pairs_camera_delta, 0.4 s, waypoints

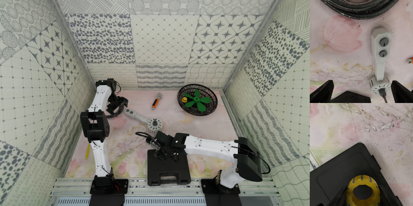R 25 288 767, -32 48 81, 47 -67 58, 47. L -230 53 910, 20 61 77, 63 -68 37, 91. Camera 875, 1 -63 -78

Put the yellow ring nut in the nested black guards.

R: position x=+110 y=-130 z=+42 rotation rx=-4.1 ry=+22.1 rz=+21.7 grip=-11 | L: position x=+0 y=+0 z=+0 rotation rx=+0.1 ry=+0.0 rz=+0.0 grip=+1
